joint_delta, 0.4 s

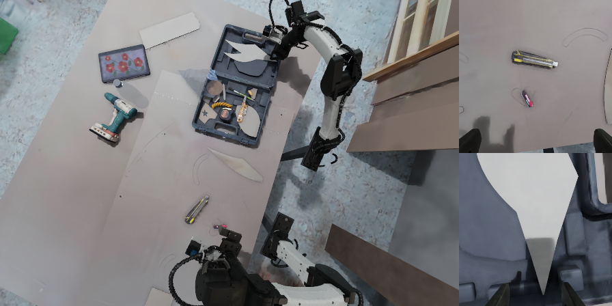R joints -45 132 112 -58 -19 -44, 394 -539 70, 37 9 -92, 5 -100 -8, 45. L joints 13 78 99 -83 6 12, 280 278 316, 47 0 -88, -1 -100 0, 94. Camera 337 56 938, 4 -8 -100, -90 -45 0

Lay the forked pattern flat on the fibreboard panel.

R478476404596482454499
